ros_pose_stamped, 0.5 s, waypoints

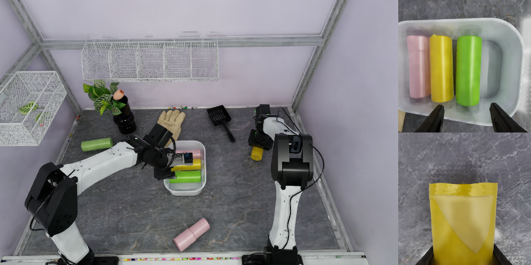R 482 -341 25, 26 -11 -96, -36 -93 1, 42. L 315 30 109, 19 -39 -90, -98 -7 -17, 56. Camera -126 -67 871, 63 0 -77, -1 -100 -1
right_pose: {position: {x: 0.4822, y: -0.3415, z: 0.0248}, orientation: {x: 0.973, y: -0.182, z: 0.137, w: 0.029}}
right_gripper: {position: 0.0417}
left_pose: {position: {x: 0.3147, y: 0.0302, z: 0.1086}, orientation: {x: 0.702, y: -0.677, z: 0.207, w: 0.075}}
left_gripper: {position: 0.0565}

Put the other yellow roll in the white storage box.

right_pose: {position: {x: 0.4774, y: -0.3335, z: 0.1116}, orientation: {x: 0.972, y: -0.182, z: 0.147, w: 0.027}}
right_gripper: {position: 0.0000}
left_pose: {position: {x: 0.3189, y: 0.1037, z: 0.1328}, orientation: {x: 0.711, y: -0.676, z: 0.192, w: 0.027}}
left_gripper: {position: 0.0572}
